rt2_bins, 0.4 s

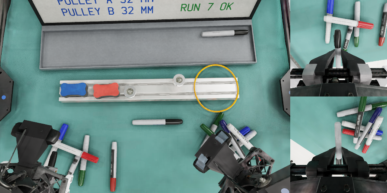R -208 -202 78, 1 -3 -100, 76 -65 2, 12. L -203 238 82, 2 1 -100, -21 -98 -1, 13. Camera -130 1 681, 20 0 -98, 0 -100 -1

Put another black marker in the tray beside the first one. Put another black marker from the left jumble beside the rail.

0 147 127 140 128 125 140 255 139 89 129 130 136 82 255
